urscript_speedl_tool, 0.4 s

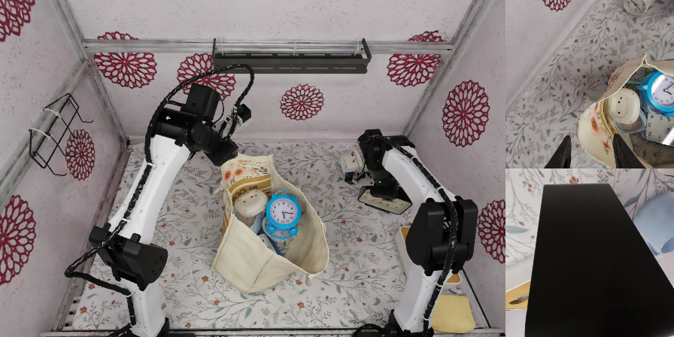R 421 734 521, 52 85 11, 32 -31 89, 46. L -62 570 538, 35 80 49, 64 18 -75, 41. Camera 891, 0 77 64, 100 0 0

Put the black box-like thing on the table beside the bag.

speedl(in_tool([0.027, 0.006, 0.072, 0.07, -0.02, -0.01]), a=5) # right
rq_move(184) # right
speedl(in_tool([0.000, 0.000, 0.000, 0.00, 0.00, 0.00]), a=5) # left
rq_move(143) # left
